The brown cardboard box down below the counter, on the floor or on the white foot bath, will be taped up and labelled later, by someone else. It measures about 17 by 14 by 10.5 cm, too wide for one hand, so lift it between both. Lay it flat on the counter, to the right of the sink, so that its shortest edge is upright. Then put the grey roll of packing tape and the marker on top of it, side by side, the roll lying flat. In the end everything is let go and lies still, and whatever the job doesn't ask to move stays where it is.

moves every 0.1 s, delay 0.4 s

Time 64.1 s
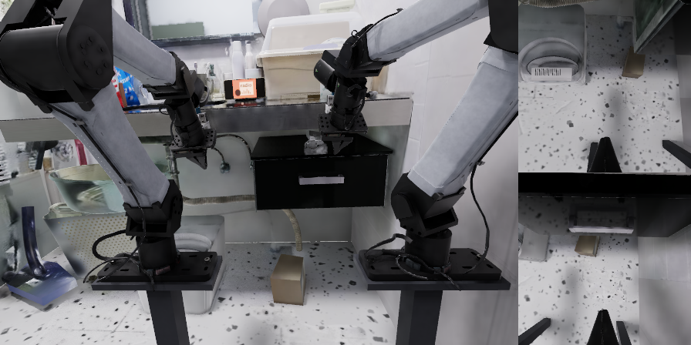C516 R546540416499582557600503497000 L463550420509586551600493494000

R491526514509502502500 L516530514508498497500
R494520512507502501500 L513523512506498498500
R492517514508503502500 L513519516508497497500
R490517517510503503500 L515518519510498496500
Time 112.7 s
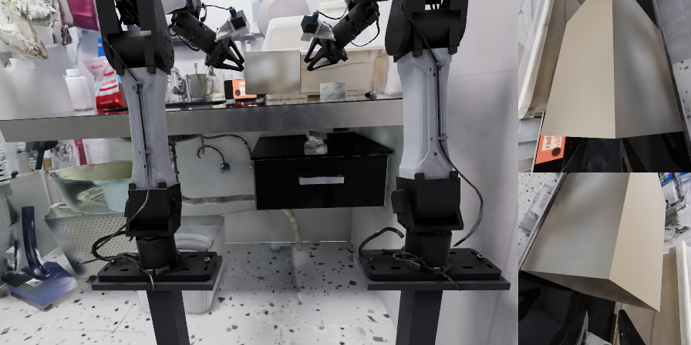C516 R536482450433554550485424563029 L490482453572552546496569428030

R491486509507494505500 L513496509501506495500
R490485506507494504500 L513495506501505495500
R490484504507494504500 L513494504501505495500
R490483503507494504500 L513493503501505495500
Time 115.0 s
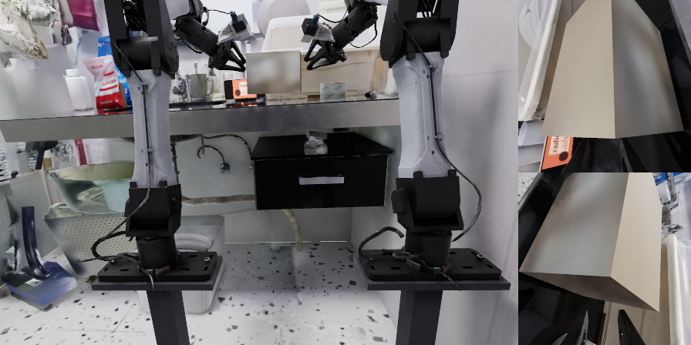C516 R536482456432552552486421560029 L491483459573550546496571430030

R489511493502495503500 L510514492499504497500
R489510492499495503500 L510514491496504498500
R489510492496496502500 L510514491494504498500
R493510492495496502500 L506513491493503499500
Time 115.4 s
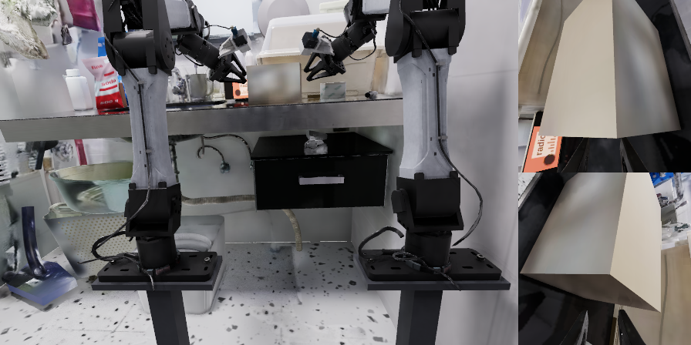C516 R536488456431549553486419557029 L491489460574548547497573432030

R496510491495496502500 L503513491493503499500
R500509491495496502500 L499512491493503499500
R503508491495496502500 L496512491493503499500
R505508492495497501500 L494511492493502499500
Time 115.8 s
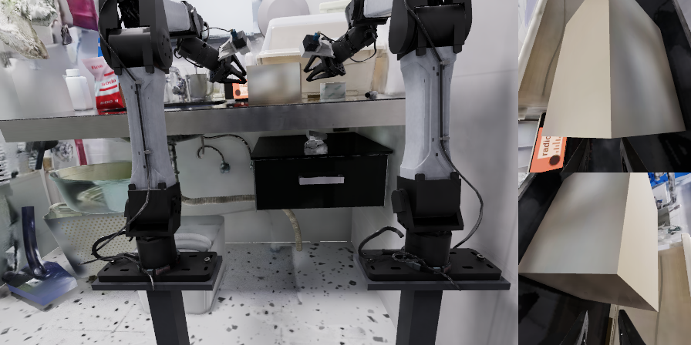C516 R536488456431547555486417554029 L491489460575545548497575434030

R505507495495499501500 L494511495494501500500
R508507497496500500500 L492511497494500501500
R512506499496501499500 L490510499495500501500
R515506500496502499500 L487509500495499502500
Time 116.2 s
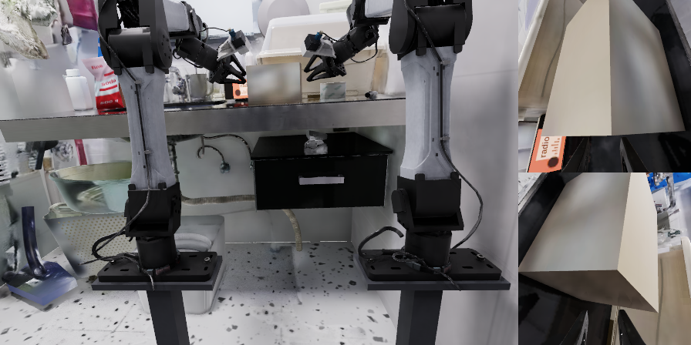C516 R536488455428546551486417554029 L491489459577545545496574433030

R517505501497503498500 L486509501495498502500
R516506502497504498500 L486509501495497503500
R514506502497505498500 L488510501495496503500
R513507503496505498500 L489511502495496503500
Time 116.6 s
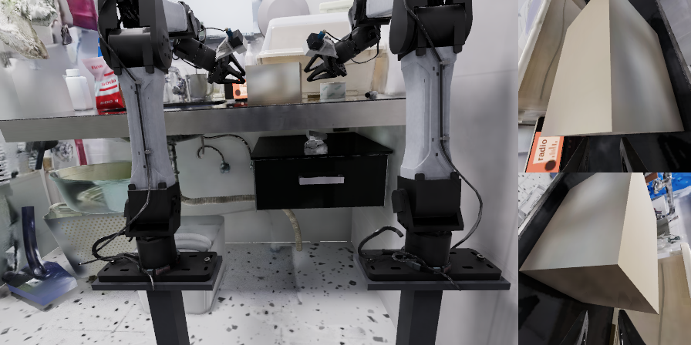C516 R536488453425545548485417554029 L491489457579544543496574433030

R513508503496505497500 L489512503495496503500
R514508503496506497500 L489512503495496503500
R514508504496506497500 L489512503495495503500
R513508504497506497500 L490512503495495503500
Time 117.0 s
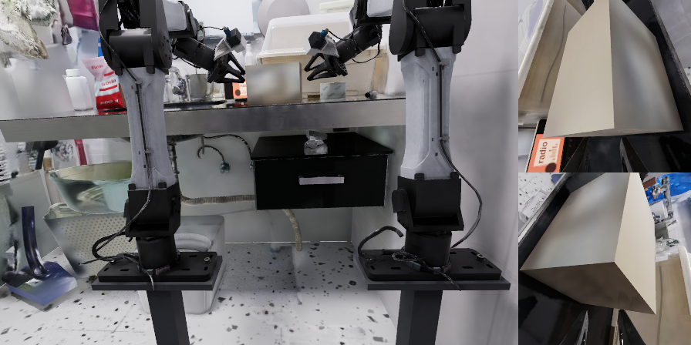C516 R536487453424545547484417553029 L491489457580543541495574433030

R512508504497505497500 L490511504496495503500
R510508504497505497500 L491510505496496503500
R507507504498504497500 L493509505497496503500
R505506503499503498500 L495507504498497503500
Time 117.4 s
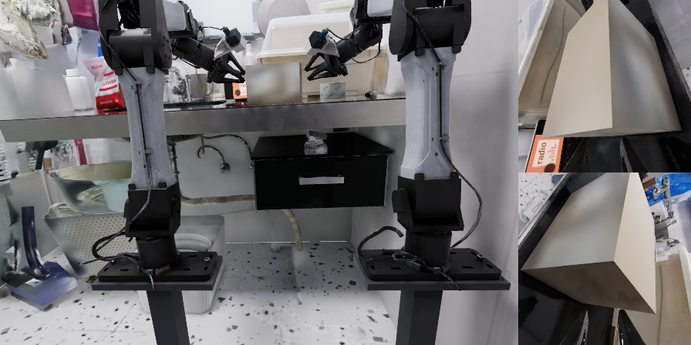C516 R537487453424545547485417554029 L490489456580544541495573432030

R503503503 L497502502500498502500
R502502502 L498499501
R501502501
L500498500
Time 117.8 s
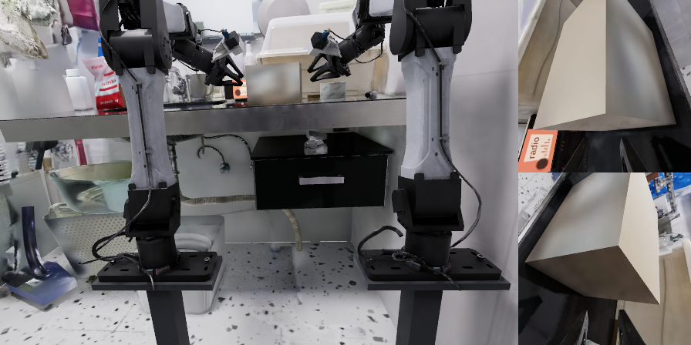C516 R539488453426547548485419556029 L488492457578546541496570429030

L500498500
L500498500
L500498500
L500498500
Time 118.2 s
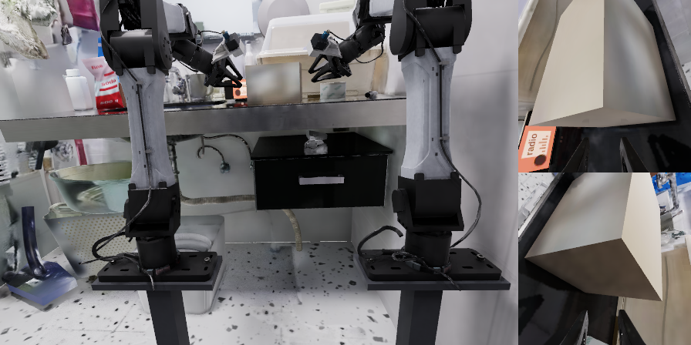C516 R539489453427548549485419556029 L488492457577548542495570429030

L501498500
L501498500
L501498500
L501498500
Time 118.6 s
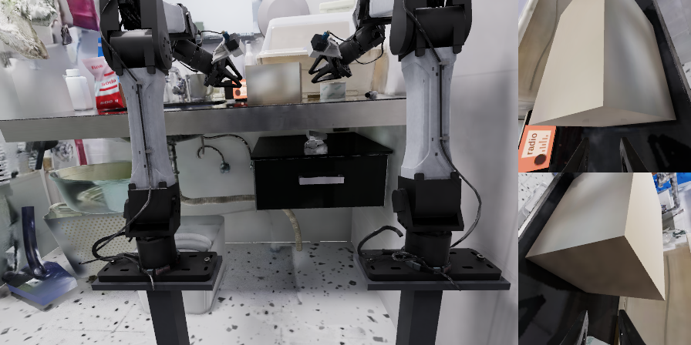C516 R539489454427548549485419557029 L488492457577548542496570429030

R500498497499503502540 L499497498500498500540
R501496496498507505540 L497497497499496499540
R504493493497512509540 L493496495497492499540
R506484491498517512526 L490495492495489498526
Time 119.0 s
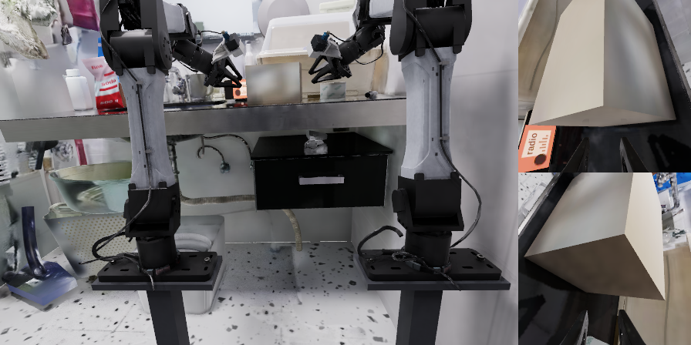C516 R539489454427548549485419557029 L488492457577548542496570429030

R507477491499520513516 L487495490493487498516
R508475493499522514500 L487496491492486498500
R508477496498523515500 L487498492492485498500
R509481497497523516500 L487500492491485498500
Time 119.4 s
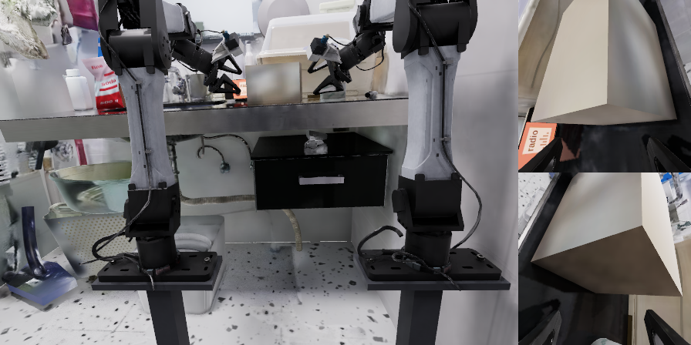C516 R540493452428546552496423564090 L486492457576548545499569428092

R508482497497523516500 L486500492491485497500
R508481497497523516500 L486499492491485497500
R508480497497524516500 L485500491491484497500
R507481497498524516500 L485501491490484497500
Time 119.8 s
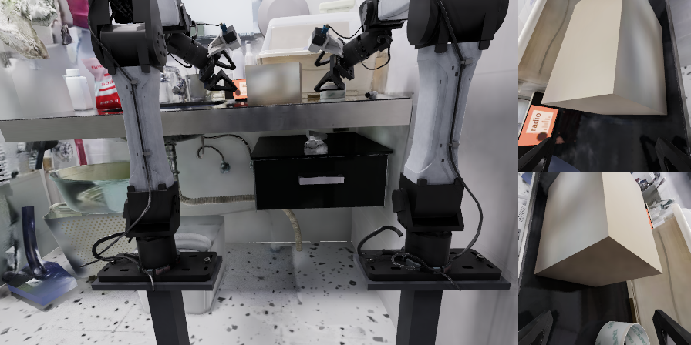C516 R542489448435540564520427566093 L483490454571549551510564424094

R507484498498523516500 L484502489489482497500
R509486500497524516500 L483503488489481497500
R511487503497524515500 L482505485487480497500
R511488504497524515500 L481505484487479496500
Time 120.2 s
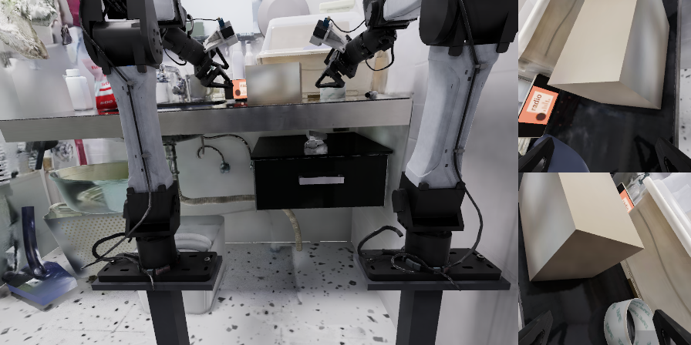C516 R545487446445536576546437563093 L479488452565551557522559422094

R512491504498524516500 L480506483486478496500
R512492505498525516500 L479508481485477496500
R513493507498525516500 L478509480484475495500
R513492508499525516500 L477510479483474495500
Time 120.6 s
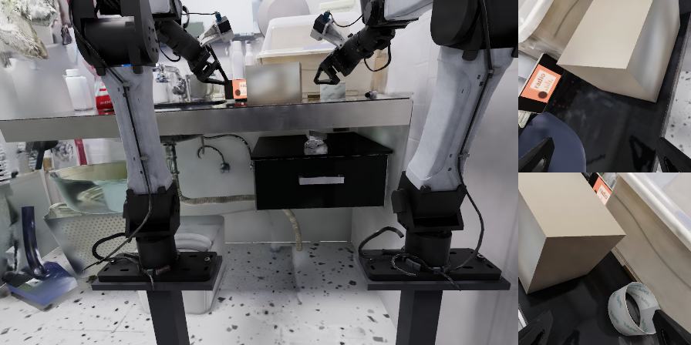C516 R547487446458535584567449555093 L474487449556554563536552423094

R515494509499525515500 L476511478483474495500
R515496510498525515500 L476511478483473495500
R515496511498525515500 L475509477484473496500
R514498512498524515500 L475506476485473496500
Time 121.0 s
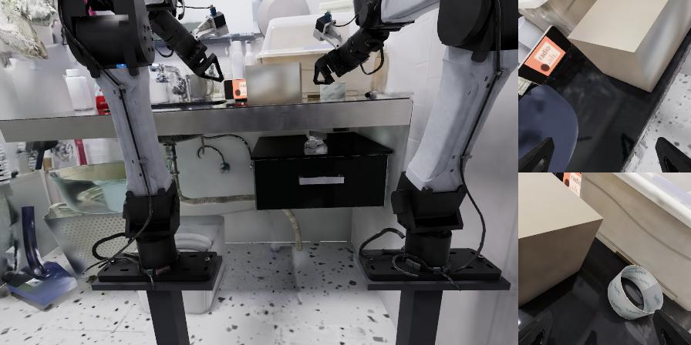C516 R550488447472536589584464541093 L469486444545559567554542427094

R513496511499523515500 L476503477487474496500
R512492509500521513500 L478502479488476497500
R510488507501518511500 L482503481490480497500
R507486504502513507500 L486503486492485498500
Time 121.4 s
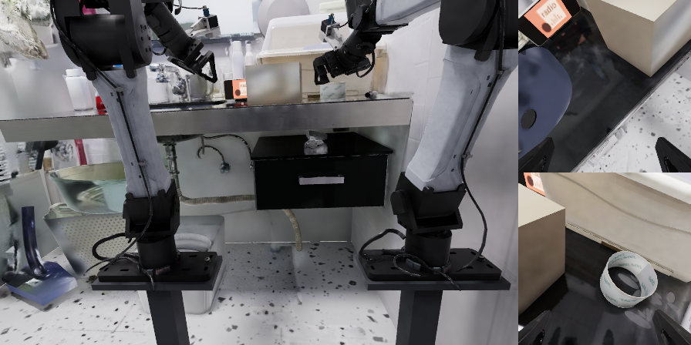C516 R553492450486539591595479523093 L463489438532568566572528437094

R506487503502511506500 L488503488493487499500
R505488503502510505500 L489502489494489499500
R504489504501509505500 L489501490495489499500
R503490504501509504500 L489503490494489499500
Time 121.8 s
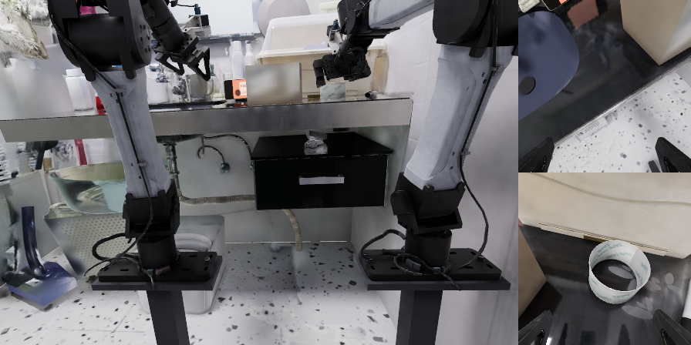C516 R556493452497542591599491507093 L458489433522573565584520449094

R503490504501509504500 L490503490494489499500
R502489503502508504500 L491502491495490500500
R502488502502506502500 L492503494496492500500
R501487501503504501500 L494503496497495500500
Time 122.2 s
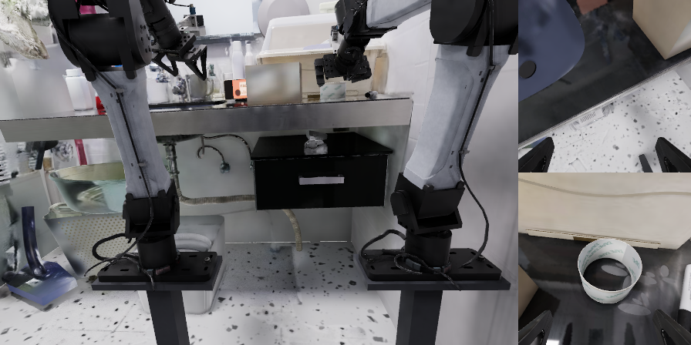C516 R557494453503544590600496499093 L455489430517576563588517456094

R500486501503502500500 L496503498498497500500
R499486501503502499500 L496502499499497501500
R499485501503501499500 L497502500
R499487502503501499500 L497502500
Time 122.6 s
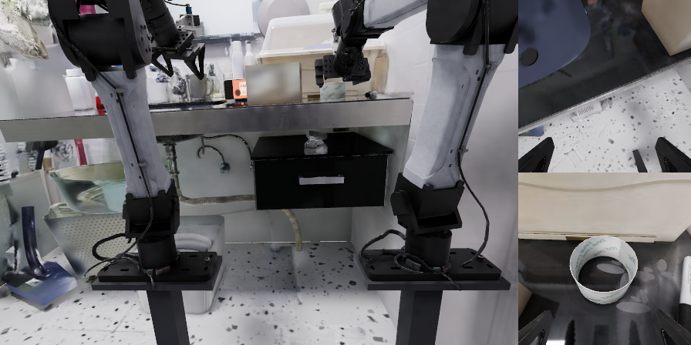C516 R558495453506546589600500493093 L454489428514578561591515461094

R500493501 L498501500
hold
hold
hold
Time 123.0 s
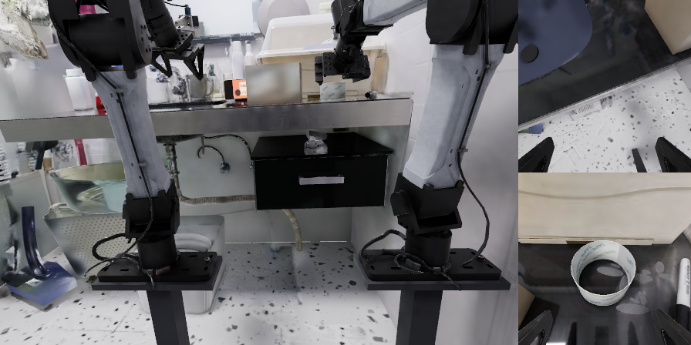C516 R558492453507543590600500492093 L453489428513578561591515462094

hold
hold
R501503505502496500500
R503505510504493500500
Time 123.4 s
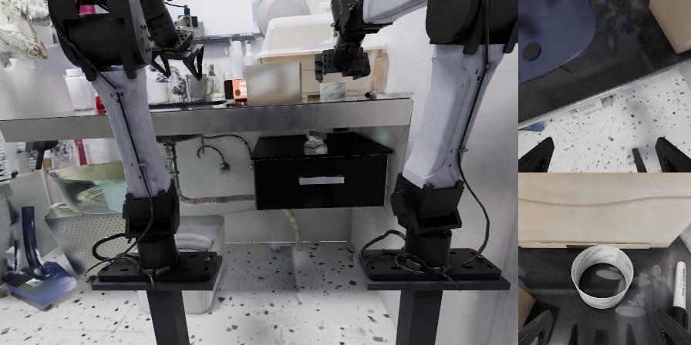C516 R558491454508543590600500492093 L452490428511578561592515463094

R503510521505490500500
R504515527506488500500
R502514529506488500500
R498511526505490500500
R496504522505492500500
R496501518505494500500
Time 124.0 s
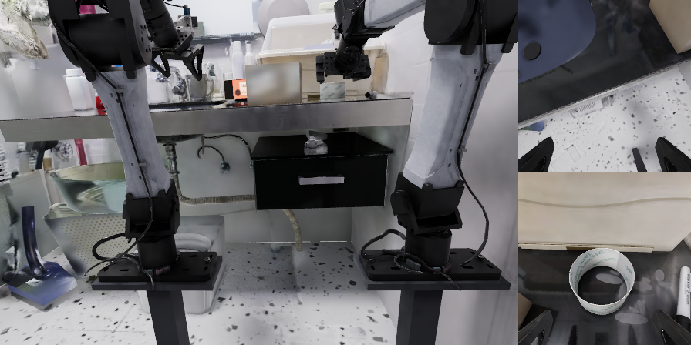C516 R559493458503541591600500496093 L452490428511578561592515464094

R498498515505496500500
R500496513504497500500
R501495512504498500500
R501494512504498500500
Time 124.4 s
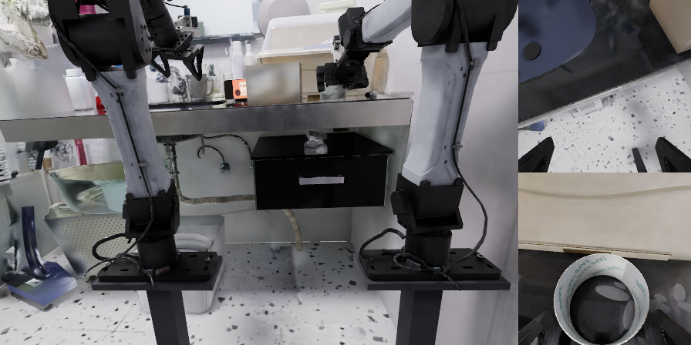C516 R559499465497540591600500503093 L452490428511578561592515464094

R502494512504498500500
R502493510504498500500
R502492507504499500500
R502491505504499500500
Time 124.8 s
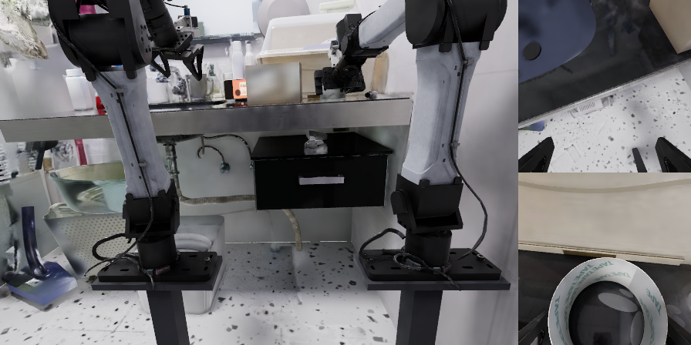C516 R558500468496540591600500504093 L452490428511578561592515464094

R502491504504499500500
R503491504504499500500
R503492503504499500500
R502493503503499500500
